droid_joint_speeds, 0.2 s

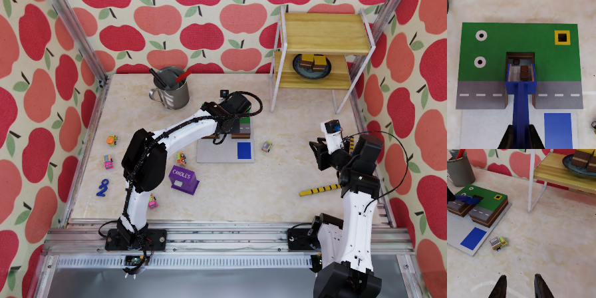R joints -20 41 36 -30 -39 -25, 260 -288 215, 80 37 -47, 41 -91 0, 27. L joints -45 118 98 -46 -21 -41, 392 3 127, 53 -2 -85, 0 -100 3, 16. Camera -177 -2 968, 48 1 -87, 0 -100 -1

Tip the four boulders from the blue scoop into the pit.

[0.00, 0.00, 0.00, 0.00, 0.00, 0.00, 0.70, 0.09, 0.21, 0.51, -0.49, 0.20, 0.02, 1.00]
